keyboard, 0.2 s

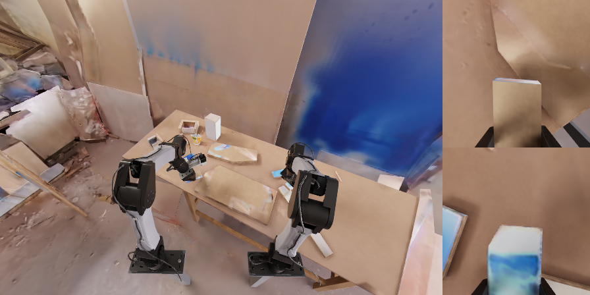R 341 772 455, 29 94 19, 58 -2 -81, 40. L -157 773 494, 32 94 8, 43 -7 -90, 37. Camera 835, -1 75 66, 100 1 0

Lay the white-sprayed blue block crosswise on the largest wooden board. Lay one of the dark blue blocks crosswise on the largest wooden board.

R> a27 r3 s9 q4 x4 L> d20 r3 s4 q5 x4
